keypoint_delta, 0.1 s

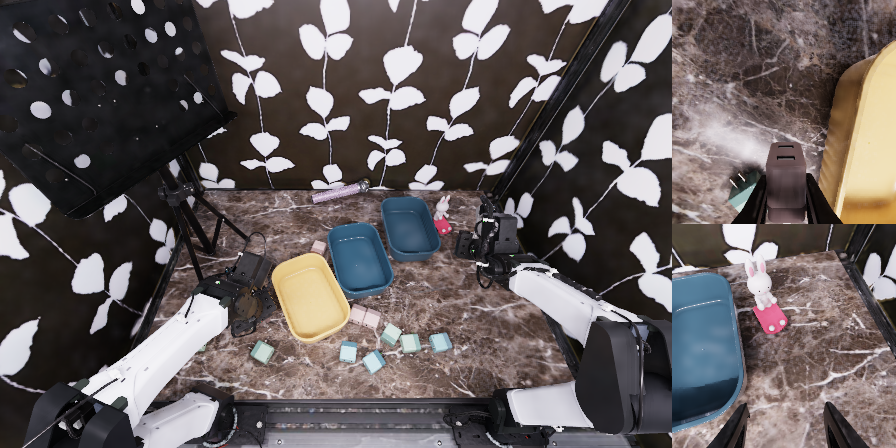R 380 643 470, 14 65 75, 98 1 -19, 55. L -187 702 283, -2 96 28, 84 -14 53, 28. Camera 789, 1 77 64, 100 -1 0

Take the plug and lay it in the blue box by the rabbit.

R492484496463491495453514508 L480476469513496491559494524
